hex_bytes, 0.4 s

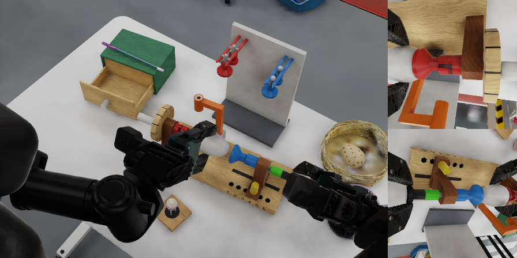R 219 869 494, -29 67 69, 38 -58 72, 30. L 42 874 593, 49 60 63, 26 -79 55, 55. Camera 967, 0 81 59, 100 0 0

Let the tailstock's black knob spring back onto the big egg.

879801856800800800C6A7FF80C7FC7F88038027AD
